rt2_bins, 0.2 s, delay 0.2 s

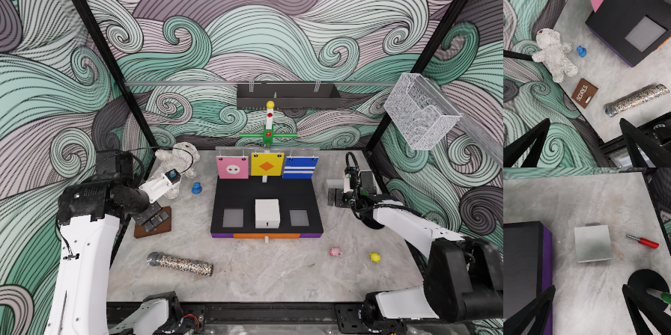R 382 -297 99, 61 -7 -79, -10 -99 2, 97. L 250 338 280, 49 5 -87, -65 -65 -40, 96. Camera -55 59 792, 65 0 -76, 0 -100 0

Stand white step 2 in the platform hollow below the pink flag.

0 132 128 124 129 128 128 0 128 128 128 128 128 128 0
